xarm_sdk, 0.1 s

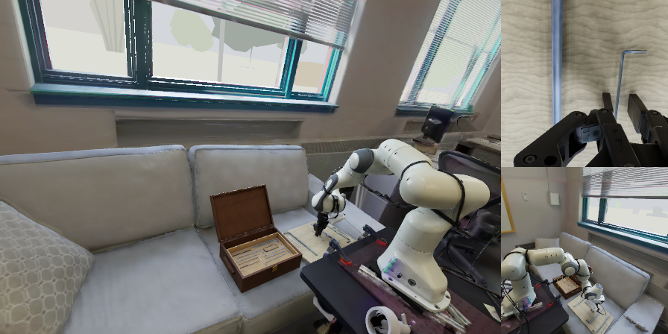R 506 -258 25, -9 4 -100, -9 99 5, 19. Camera -196 864 991, 73 -53 -43, -52 -84 16
arm.set_servo_cartesian([506.2, -258.1, 24.7, 177.0, -4.8, -174.7])
arm.set_gripper_position(199)

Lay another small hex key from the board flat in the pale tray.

arm.set_servo_cartesian([506.3, -258.1, 24.7, 177.1, -4.9, -174.6])
arm.set_gripper_position(172)
